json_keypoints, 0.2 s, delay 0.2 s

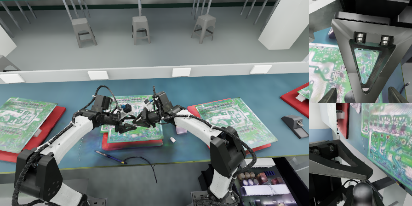R 332 54 204, 1 89 -46, 4 -46 -89, 19. L 332 64 204, 9 -86 -50, -99 -12 3, 60. Camera -62 -18 830, 64 -4 -77, -6 -100 0
{"right": {"points": [330.8, -52.5, 259.0, 331.5, 63.2, 221.3, 333.1, 45.1, 186.4]}, "left": {"points": [321.7, 167.1, 264.0, 292.8, 59.2, 204.7, 372.2, 68.7, 202.6]}}

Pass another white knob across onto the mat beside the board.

{"right": {"points": [330.7, -52.4, 259.1, 331.7, 58.8, 212.9, 332.5, 49.6, 195.1]}, "left": {"points": [323.9, 166.4, 265.0, 294.8, 58.5, 205.7, 374.4, 67.8, 203.9]}}
